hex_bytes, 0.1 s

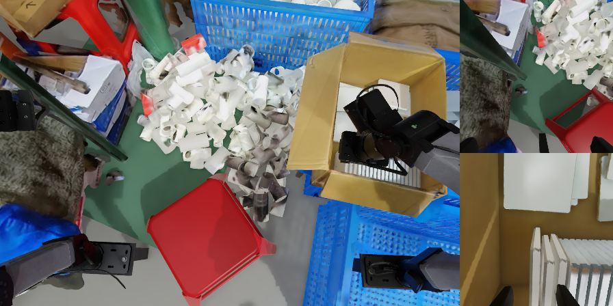R 284 680 218, 2 98 22, 99 1 -16, 37. L -410 483 249, 2 87 50, 100 -1 -3, 92. Camera 794, -2 95 31, 100 2 0

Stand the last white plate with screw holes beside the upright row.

84A8317E87C484073D958800800800800800800000
